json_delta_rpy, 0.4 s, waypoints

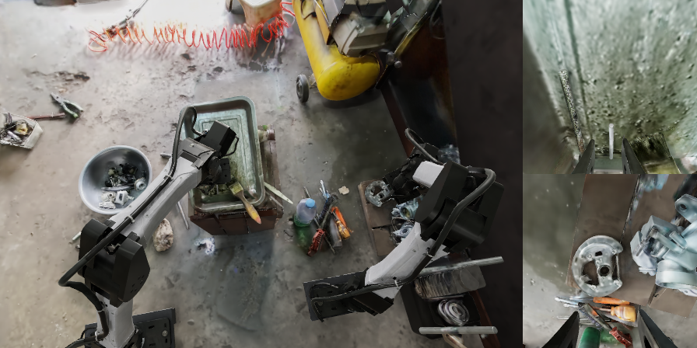R 278 -548 238, 3 -19 -98, -97 -24 1, 52. L 383 24 375, 17 1 -99, -6 -100 -2, 24. Camera 109 -66 1156, 31 -6 -95, -18 -98 0

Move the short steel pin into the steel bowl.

{"right": {"position": {"x": -0.2, "y": 0.0, "z": -0.1}, "rotation": {"roll": 0.1, "pitch": 0.1, "yaw": 0.0}}, "left": {"position": {"x": 1.5, "y": -1.0, "z": -6.2}, "rotation": {"roll": -0.2, "pitch": -0.2, "yaw": 0.0}}}
